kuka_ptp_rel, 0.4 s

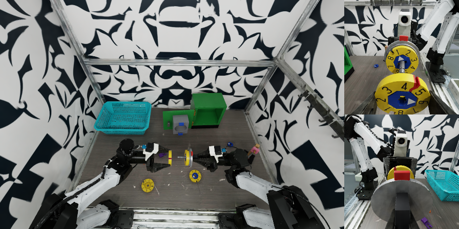R joints 16 77 23 69 -74 10, 214 -75 252, -1 100 6, 100 1 6, 14. L joints -25 69 31 31 64 7, 211 46 255, 2 -100 -5, -100 -2 0, 67. Camera -60 27 873, 65 0 -76, 2 -100 1

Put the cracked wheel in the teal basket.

R: PTP_REL {A1 0.01, A2 -0.23, A3 -0.03, A4 -0.45, A5 -0.03, A6 -0.11}
R: GRIP(0.0)
L: PTP_REL {A1 18.39, A2 -5.70, A3 6.08, A4 -33.75, A5 7.52, A6 19.25}
L: GRIP(62.4)
